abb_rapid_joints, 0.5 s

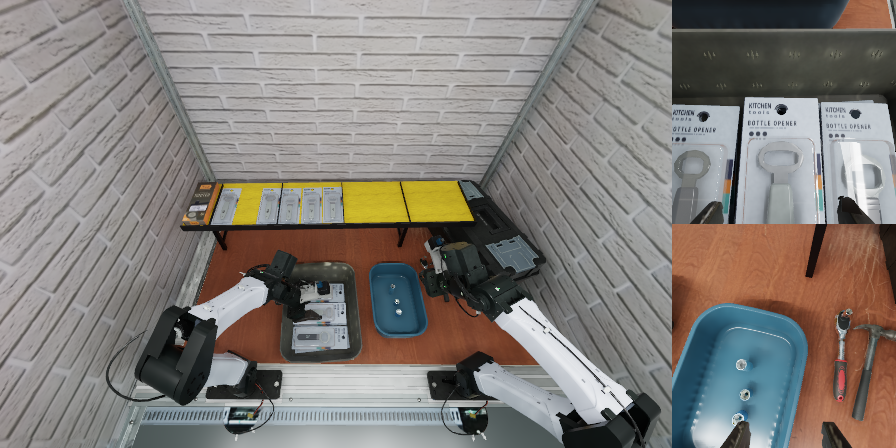R joints 26 54 50 -47 7 7, 248 -208 197, 61 16 -78, 27 -96 1, 42. L joints -22 77 38 -32 38 58, 198 111 81, 0 -67 -75, -100 -2 2, 59. Camera -124 61 886, 63 -1 -78, 0 -100 1
T_ROB_R: MoveAbsJ [25.6,53.5,49.9,-47.4,6.9,7.3], vmax, fine, tool0;
T_ROB_R: g_MoveTo 42.4;
T_ROB_L: MoveAbsJ [-22.5,77.0,37.7,-31.6,37.5,57.8], vmax, fine, tool0;
T_ROB_L: g_MoveTo 59.3;

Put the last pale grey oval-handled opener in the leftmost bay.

T_ROB_R: g_MoveTo 42.5;
T_ROB_L: MoveAbsJ [-22.0,78.0,35.8,-28.7,37.3,58.0], vmax, fine, tool0;
T_ROB_L: g_MoveTo 59.2;
